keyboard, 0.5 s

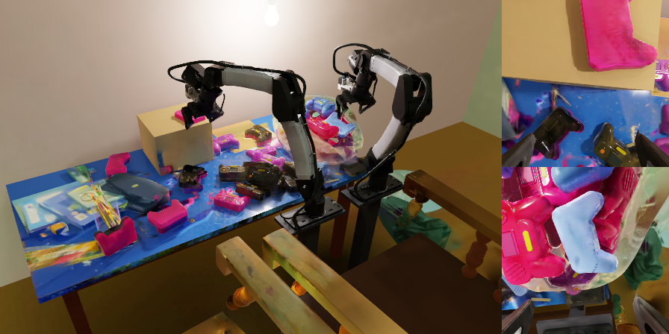R 375 661 1379, -13 95 28, 92 1 40, 91. L -184 653 1280, -31 87 38, 81 2 59, 91. Camera 864, 0 55 84, 100 0 0

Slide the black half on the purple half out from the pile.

R> a9 r21 s5 i1 e11 L> a24 f29 s49 k5 e16
